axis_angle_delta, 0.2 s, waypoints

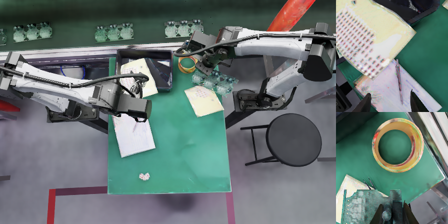R 134 -152 82, 18 11 -98, 78 -62 8, 25. L -11 125 115, 30 -16 -94, -54 -84 -3, 49. Camera -237 4 889, 23 0 -97, -6 -100 -1

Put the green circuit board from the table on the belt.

right position: 4.9 -1.6 1.5; rotation: 0.42 0.00 0.91 15.3; gripper: 1.4
left position: -4.4 0.9 -3.8; rotation: -0.29 -0.33 0.90 7.1; gripper: 5.0
